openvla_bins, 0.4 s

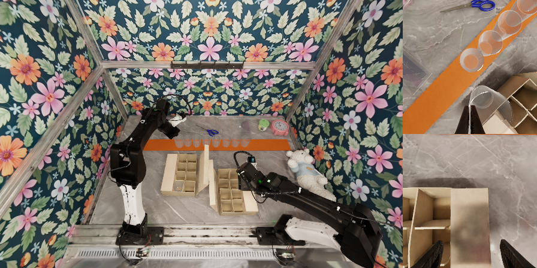R 226 225 822, 3 13 99, 100 -1 -3, 68. L -138 2 929, 33 34 88, 69 55 -47, 3. Camera 883, 0 -63 -78

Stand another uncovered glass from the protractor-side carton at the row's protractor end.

128 128 128 128 128 128 189 111 114 164 130 125 122 0
